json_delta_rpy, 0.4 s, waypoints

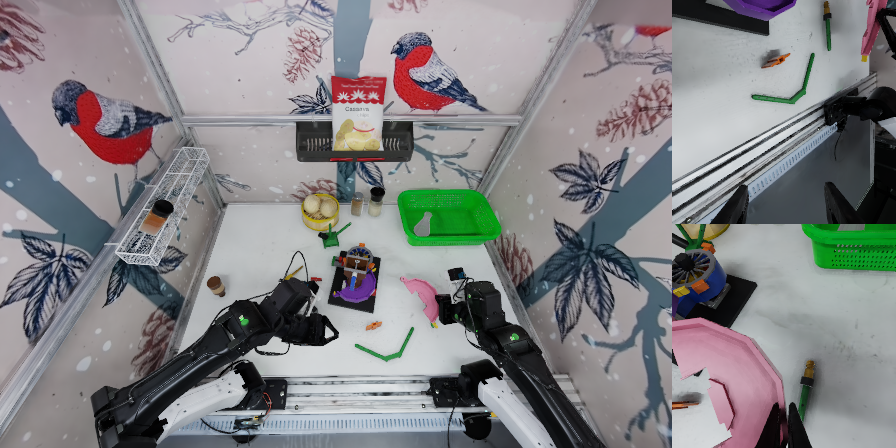R 221 -245 142, 71 22 -66, 20 -97 -11, 6. L 101 92 198, 8 -65 -76, -20 -75 63, 50. Camera -127 74 901, 65 -1 -76, -1 -100 1

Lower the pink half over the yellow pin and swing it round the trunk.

{"right": {"position": {"x": -23.5, "y": 51.9, "z": 14.4}, "rotation": {"roll": -1.6, "pitch": -8.8, "yaw": 24.8}, "grip": 0.00}, "left": {"position": {"x": 0.7, "y": -1.8, "z": 3.1}, "rotation": {"roll": -0.8, "pitch": -0.9, "yaw": -0.1}, "grip": 0.55}}
